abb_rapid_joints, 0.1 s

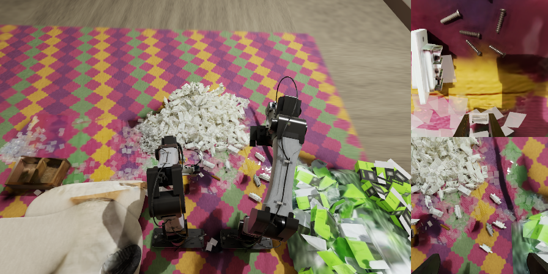R joints -13 78 98 -84 -6 -10, 277 -178 305, 46 0 -89, -2 -100 -1, 92. L joints 8 88 48 -48 0 88, 238 169 26, 1 1 -100, -98 -18 -1, 21. Camera -187 47 986, 57 -1 -82, 1 -100 2
T_ROB_R: MoveAbsJ [-13.1,77.5,98.3,-84.0,-6.2,-10.2], vmax, fine, tool0;
T_ROB_R: g_MoveTo 92.2;
T_ROB_L: MoveAbsJ [8.3,88.4,47.6,-48.4,-0.5,87.8], vmax, fine, tool0;
T_ROB_L: g_MoveTo 20.7;

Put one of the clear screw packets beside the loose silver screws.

T_ROB_L: MoveAbsJ [8.7,91.4,47.6,-46.9,-0.2,89.0], vmax, fine, tool0;
T_ROB_L: g_MoveTo 17.7;
